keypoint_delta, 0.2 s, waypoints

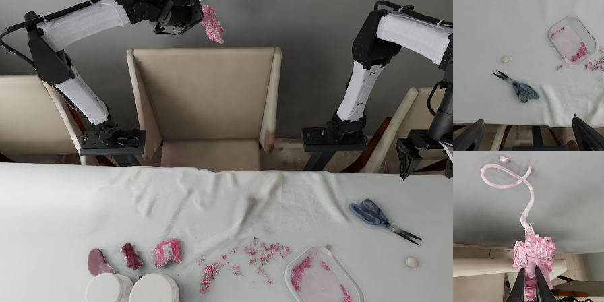R -83 517 731, 38 56 74, 81 -58 2, 9. L 435 530 230, 1 87 -50, -100 1 0, 92. Camera 842, 0 88 47, 100 0 0

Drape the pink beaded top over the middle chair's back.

R490503486517480508501490506 L500500500
